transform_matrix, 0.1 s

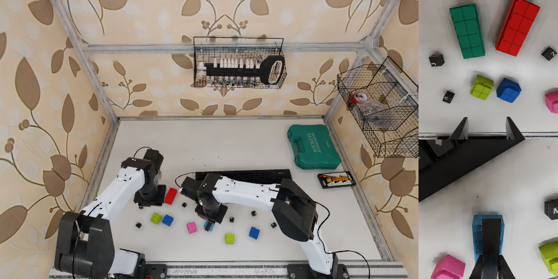R 185 53 45, -2 -1 -100, -45 -89 2, 13. L 218 262 103, -2 0 -100, -1 -100 0, 36. Camera -123 52 905, 63 1 -78, 0 -100 -1
right matrix: 0.895 -0.446 -0.019 0.185 -0.446 -0.895 -0.012 0.053 -0.012 0.019 -1.000 0.045; gripper: 0.013
left matrix: 1.000 -0.006 -0.017 0.218 -0.006 -1.000 0.004 0.262 -0.017 -0.004 -1.000 0.103; gripper: 0.036

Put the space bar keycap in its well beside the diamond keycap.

right matrix: 0.895 -0.446 -0.013 0.187 -0.446 -0.895 0.000 0.055 -0.012 0.005 -1.000 0.055; gripper: 0.000
left matrix: 1.000 -0.006 -0.017 0.218 -0.006 -1.000 0.004 0.262 -0.017 -0.004 -1.000 0.104
